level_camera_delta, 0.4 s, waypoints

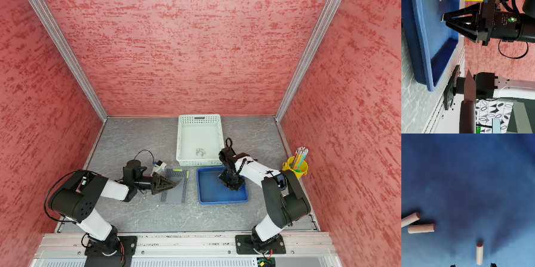R 140 862 381, -2 100 4, 78 4 -63, 24. L -126 785 351, 99 13 -4, 14 -99 2, 10. Camera 888, 0 77 64, 100 0 0

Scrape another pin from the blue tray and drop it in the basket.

R504512491492500497501 L500500500500500500490
